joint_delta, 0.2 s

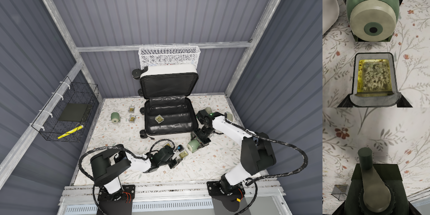R joints 18 92 64 -64 -20 80, 233 -166 86, -14 32 -94, -88 -47 -3, 62. L joints -64 96 32 27 1 -1, 177 -59 40, 34 -72 -60, -90 -44 2, 54. Camera -124 49 873, 65 -1 -76, -4 -100 -2

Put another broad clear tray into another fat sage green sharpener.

R502512503500500503489 L499535514519498501490
